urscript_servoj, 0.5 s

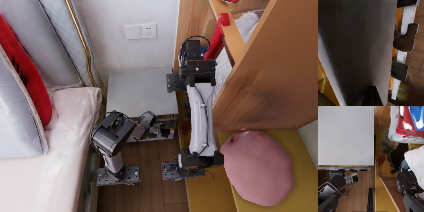R joints -2 81 110 -92 -1 -2, 280 -164 334, 45 1 -89, 1 -100 -1, 92. L joints -38 102 29 8 -19 58, 273 26 -54, 51 3 -86, -86 4 -51, 0. Camera -111 -44 903, 47 -2 -88, -8 -100 -2
servoj([-0.0363, 1.4197, 1.9276, -1.5978, -0.0147, -0.0389]) # right
rq_move(0) # right
servoj([-0.6599, 1.7779, 0.5020, 0.1420, -0.3296, 1.0076]) # left
rq_move(255) # left

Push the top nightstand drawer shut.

servoj([-0.6035, 1.8367, 0.5634, 0.2671, -0.3427, 1.0751]) # left
